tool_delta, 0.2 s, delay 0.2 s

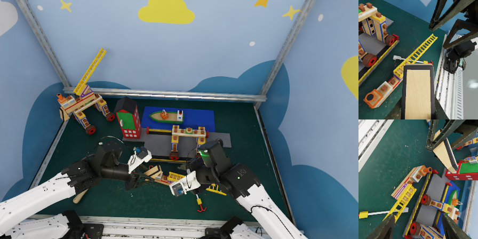R 39 673 279, -61 74 28, -37 -58 73, 62. L -84 693 283, 86 51 8, 28 -33 -90, 31. Camera 901, 3 78 62, 100 -3 0

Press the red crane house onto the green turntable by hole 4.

R476500520508486541501 L500468471514523527469
